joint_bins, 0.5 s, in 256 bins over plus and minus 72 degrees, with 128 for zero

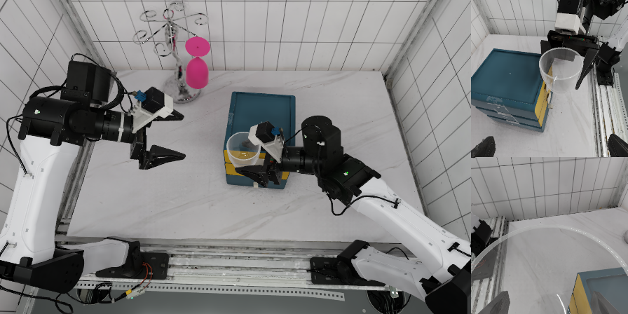R joints 38 62 51 -10 -38 -12, 208 -11 281, 19 94 -29, 98 -21 -2, 70. L joints -9 72 95 -81 56 55, 205 127 371, 14 -87 -48, -99 -15 -2, 93. Camera -120 -13 870, 49 3 -87, 3 -100 -2

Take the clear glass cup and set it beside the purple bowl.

80 117 123 121 118 123 175 129 129 129 127 128 130 255
